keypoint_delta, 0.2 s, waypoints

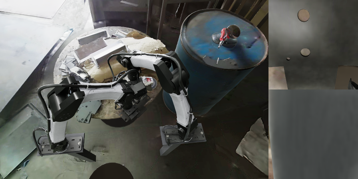R -14 821 495, -1 100 0, -25 0 97, 51. L -43 825 332, 1 100 2, 70 1 -71, 92. Camera 848, -1 87 49, 100 1 0

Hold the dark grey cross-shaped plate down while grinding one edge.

R501464499471501557492496479 L500500500
